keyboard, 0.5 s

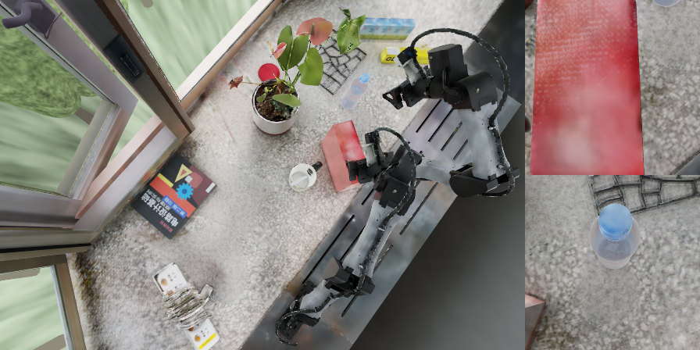R 410 855 430, -31 85 43, 81 0 58, 92. L 314 921 225, -12 81 58, 97 -2 23, 93. Camera 1168, 0 98 19, 100 0 0

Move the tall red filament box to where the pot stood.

L> d1 x1
